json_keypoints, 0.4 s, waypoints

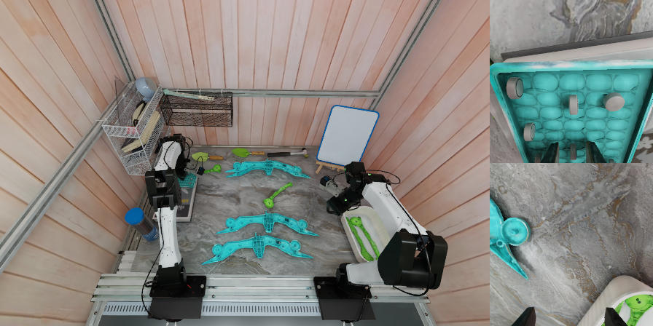R 268 -307 143, 16 11 -98, 57 -82 0, 50. L 475 375 63, 0 7 -100, -99 12 1, 20. Camera -128 67 886, 65 -1 -76, 0 -100 1
{"right": {"points": [248.4, -320.2, 261.1, 248.0, -278.4, 143.3, 287.9, -335.7, 143.5]}, "left": {"points": [475.0, 366.7, 182.7, 454.7, 377.8, 63.3, 494.8, 373.0, 62.8]}}

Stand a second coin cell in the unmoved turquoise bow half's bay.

{"right": {"points": [248.2, -320.1, 261.1, 247.9, -278.3, 143.3, 287.7, -335.7, 143.5]}, "left": {"points": [474.7, 368.4, 182.7, 454.7, 379.3, 63.3, 494.3, 374.7, 62.8]}}
